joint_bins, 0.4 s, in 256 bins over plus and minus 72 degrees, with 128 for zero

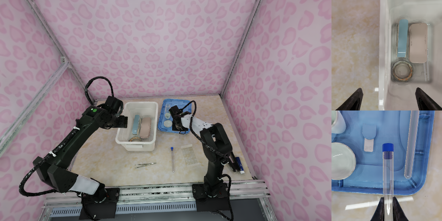R joints 25 105 73 -40 12 29, 376 -170 68, 35 -6 -93, -10 -99 2, 13. L joints -24 86 88 -69 -12 -19, 323 198 236, 43 3 -90, -4 -100 -5, 79. Camera -136 -77 896, 63 0 -77, -4 -100 -3

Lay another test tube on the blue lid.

117 150 155 123 127 126 0 156 107 112 131 141 148 209
